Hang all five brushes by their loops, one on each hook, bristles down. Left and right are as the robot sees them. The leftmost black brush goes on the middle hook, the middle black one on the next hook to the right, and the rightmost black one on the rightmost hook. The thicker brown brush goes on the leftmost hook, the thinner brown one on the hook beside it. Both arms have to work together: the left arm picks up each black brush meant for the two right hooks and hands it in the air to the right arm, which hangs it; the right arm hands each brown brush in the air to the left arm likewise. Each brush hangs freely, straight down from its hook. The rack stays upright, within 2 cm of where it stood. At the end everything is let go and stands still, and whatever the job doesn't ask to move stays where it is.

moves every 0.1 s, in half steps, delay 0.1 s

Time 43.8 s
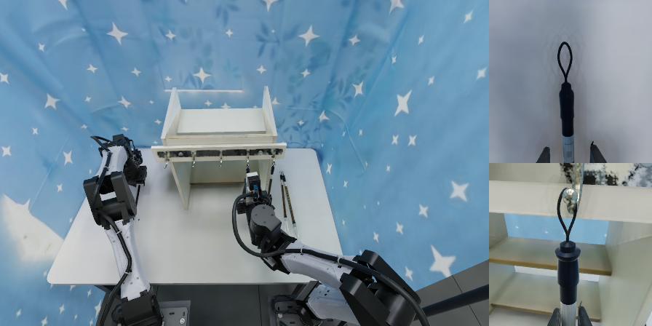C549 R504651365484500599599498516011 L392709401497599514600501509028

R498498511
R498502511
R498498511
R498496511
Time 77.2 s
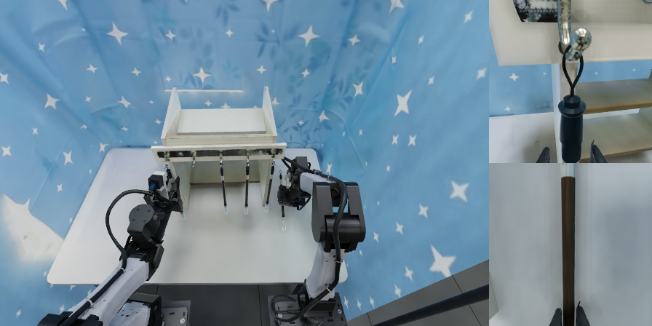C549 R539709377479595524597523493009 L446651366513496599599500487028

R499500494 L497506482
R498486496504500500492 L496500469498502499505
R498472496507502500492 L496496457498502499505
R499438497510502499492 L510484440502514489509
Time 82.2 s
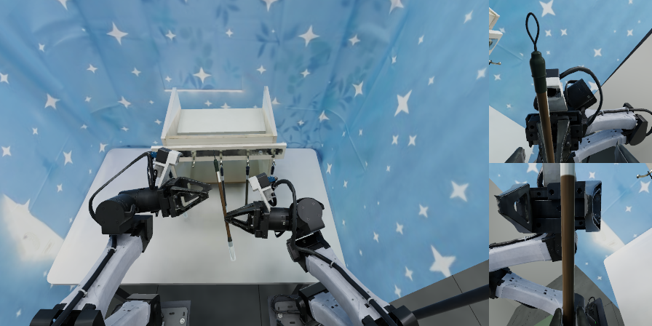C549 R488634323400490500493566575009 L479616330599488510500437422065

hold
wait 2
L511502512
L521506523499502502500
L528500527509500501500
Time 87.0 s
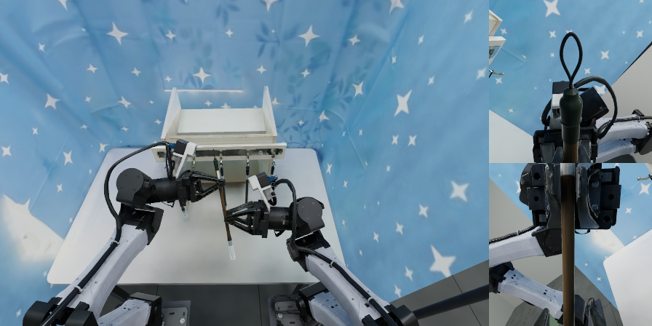C549 R488634323401490500493565576027 L488617336599490509500437423009

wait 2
R510502499
R517502499
R525506497 L502508508504490498492
R533512497 L502514515508480495492
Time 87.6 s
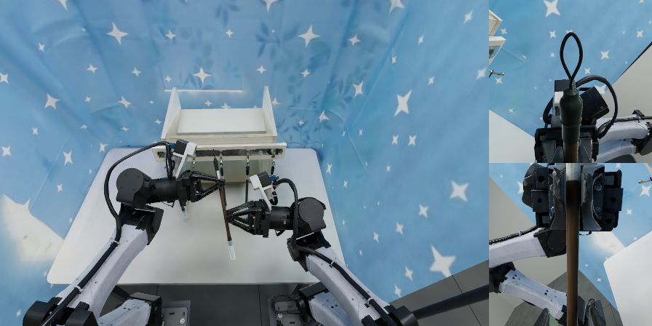C549 R489633323401489500493564577027 L488617336599489509500437422009

R549524501493508496500 L502530527515462495492
R563538505487518494500 L498550537519446496492
R557532508489524495500 L490562546525434502492
R544526509489528498500 L481568552527426506492
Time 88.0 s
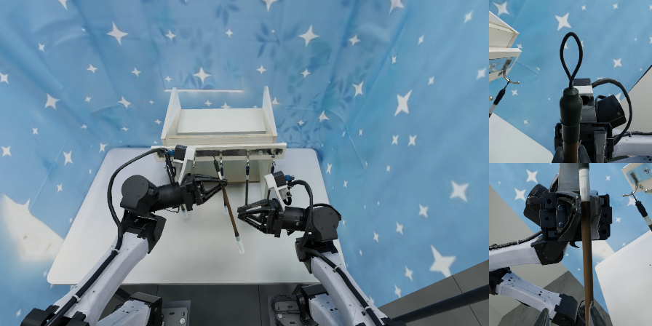C549 R498632325401489509500562578027 L489620339596486524512443419009

R533524512493526500500 L469572552528422516492
R531520515500526500500 L462572549527420522492
R524520518500520500500 L455564540528420527492
R516520515500516500500 L450558534528420530492
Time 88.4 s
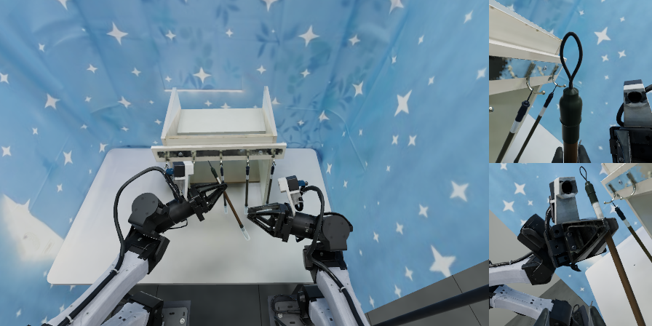C549 R503633325403489520508564576027 L488629343586486550539453420009

R511522512497510501500 L442558532526420533492
R508522510498508499500 L435560532524420537492
R508522510498506499500 L427566529519420541492
R506520509498506499500 L421570523516420541492
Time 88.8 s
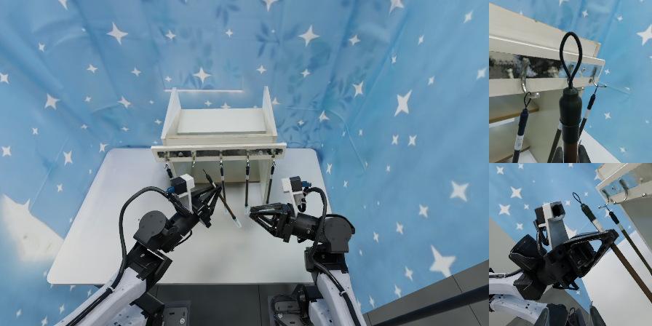C549 R504633325404489524512564576027 L482635346563486577573475436009

R506520509 L418568528510426540492
R503516507 L416564532506432539492
R502510504 L426556541499448531492
R501506503 L441554543494462525492
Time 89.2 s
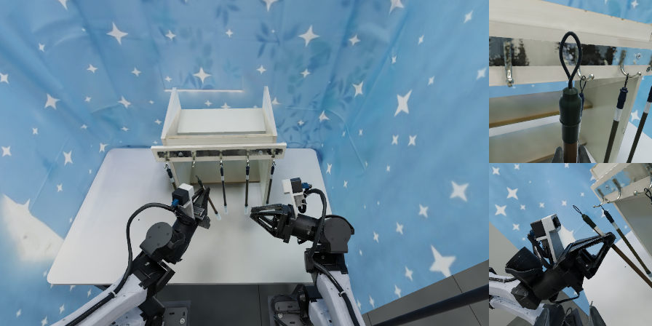C549 R505635326404489526514564576027 L473641350536488593593493463009

L460546536492478516492
L471538527492488512492
L482522513497496505492
L492516505
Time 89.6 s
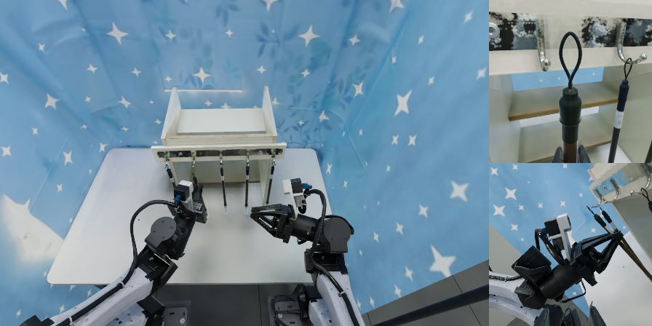C549 R505635327404489527514564575027 L467646356524493597597501476009

L498514499
L501516498
L501514498
L499516497
L498516499
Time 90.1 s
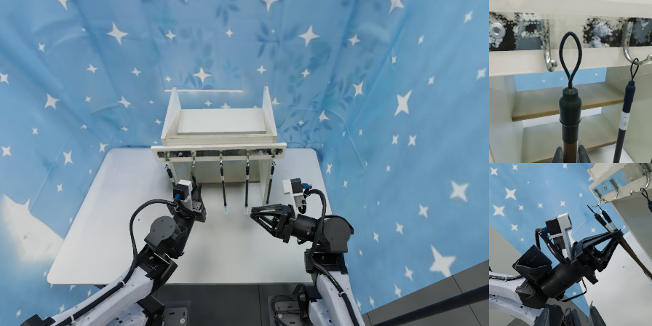C549 R505635327404490527514564575027 L466646356524493597597501476009

L499514497
L501512498
L500506500
L498504499
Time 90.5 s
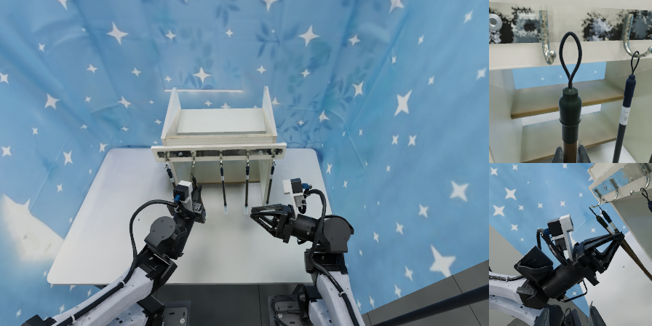C549 R505635327404490527514564575027 L466648356525494597597501475009

hold
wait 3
L497500505
L495502511497498501492
L495504516
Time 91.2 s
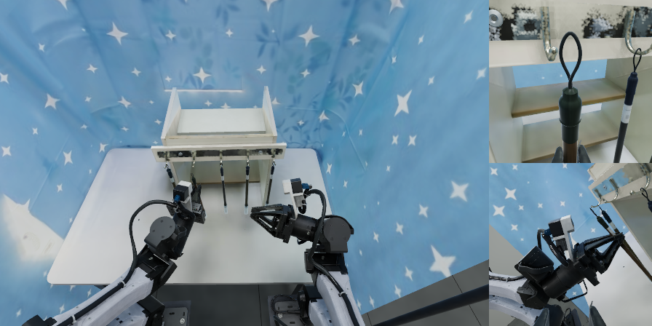C549 R505635327404490527514564575027 L466648356524494597597501476009

L497502519
L498496518498502499492
L501490517
L502484515
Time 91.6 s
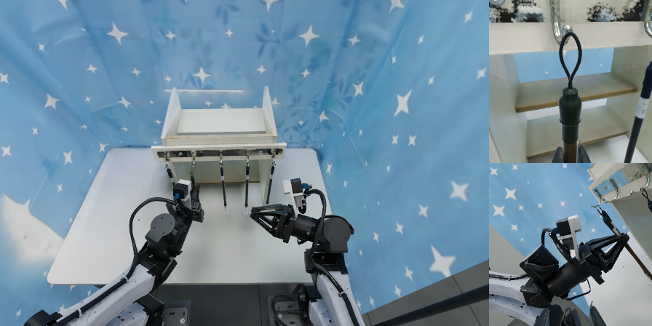C549 R505635327404490527514564575027 L464651359523498597597502477009

L505480515500502496492
L506474513503502495492
L505470515504502493492
L504474512504502493492
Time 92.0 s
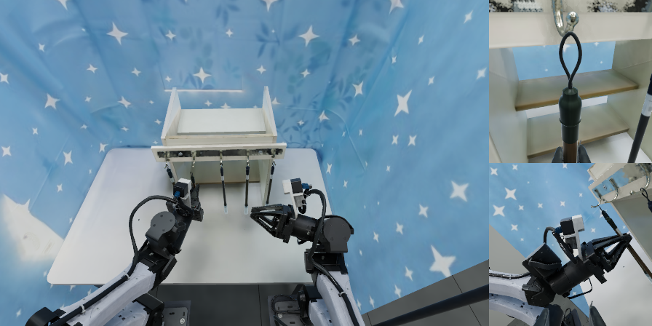C549 R505635327404490527514564575027 L464653360524499597597503476009

L506472509504502493492
L507468507504502493492
L506468509504500493492
L506468509504500493492
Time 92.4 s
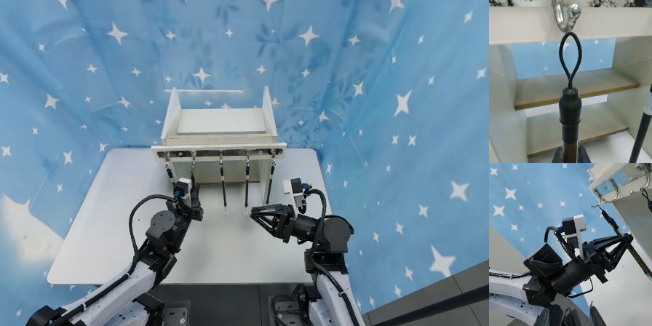C549 R505635327404490527514564575027 L464652361524499597597503476009

L504480505503500495492
L502492504
L502498501
hold
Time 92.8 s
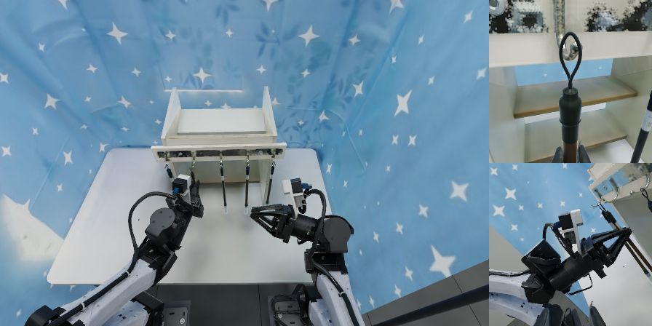C549 R505635327404490527514564575027 L464649361524497597597501476009

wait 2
L501500503
L504502505500500504492
L503502507
L503500507
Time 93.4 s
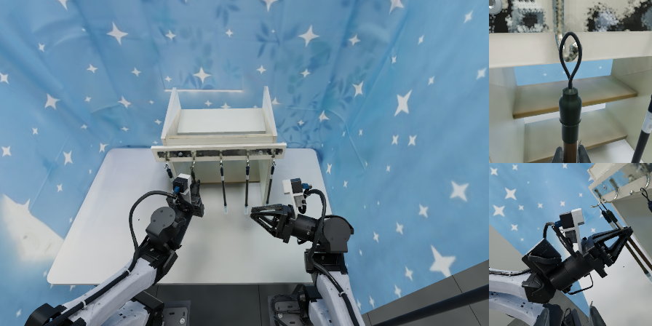C549 R505635327404490527514564575027 L465649362524498597597501476009

L503500507
L503500507
L503498507501500503492
L503496507
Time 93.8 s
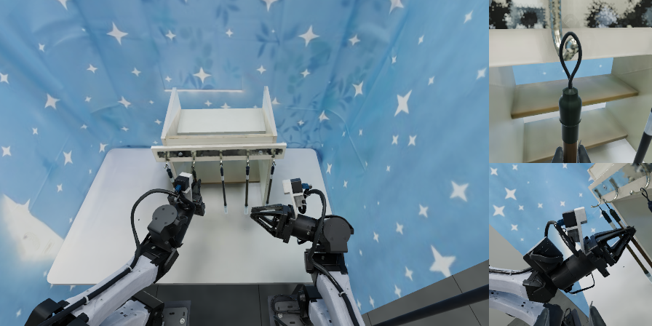C549 R505635327404490527514564575027 L465650363524499597597501476009

L500498507
L499502509500500500492
L501504510
L501504510
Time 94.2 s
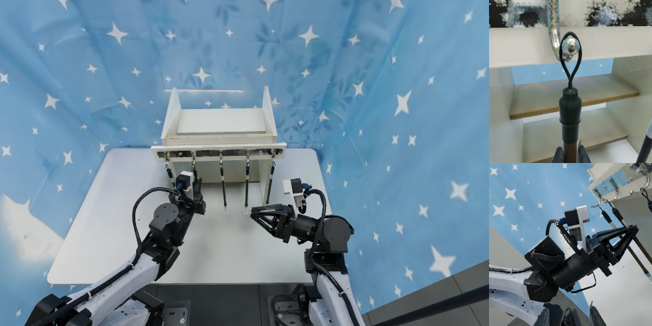C549 R505635327404490527514564575027 L465650364524500597597501476009

L501504510
L501504510
L502504511501502498492
L504502509504502498492
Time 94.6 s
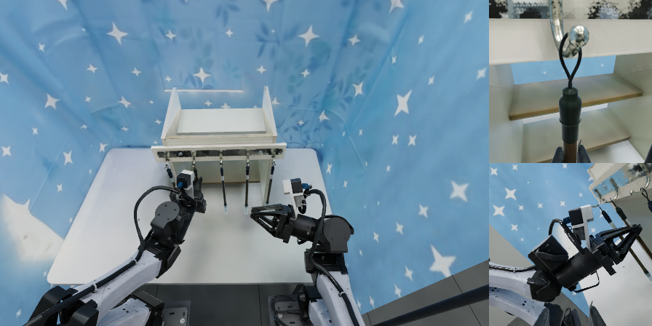C549 R505635327404490527514564575027 L465651366524500597597501476009

L503502507
hold
L501504498
hold
